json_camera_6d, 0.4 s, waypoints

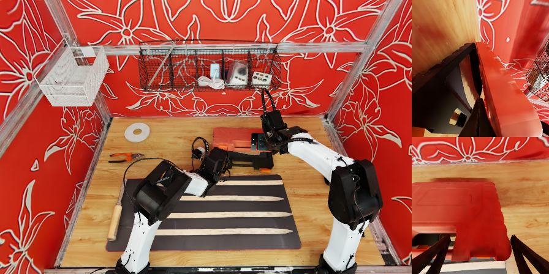R 249 28 949, 5 9 99, 100 5 -5, 96. L 79 58 988, 32 -48 82, 10 -84 -53, 0. Camera 875, -1 -65 -76
{"right": {"position": [0.249, 0.028, 0.949], "rotation": [0.059, -0.994, 0.088, 0.997, 0.055, -0.051], "gripper": 0.096}, "left": {"position": [0.079, 0.058, 0.988], "rotation": [-0.942, -0.252, 0.221, 0.101, -0.842, -0.529], "gripper": 0.000}}

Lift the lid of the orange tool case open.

{"right": {"position": [0.251, 0.026, 0.920], "rotation": [0.054, -0.993, 0.108, 0.997, 0.048, -0.060], "gripper": 0.096}, "left": {"position": [0.077, 0.054, 0.987], "rotation": [-0.946, -0.244, 0.213, 0.096, -0.839, -0.535], "gripper": 0.000}}
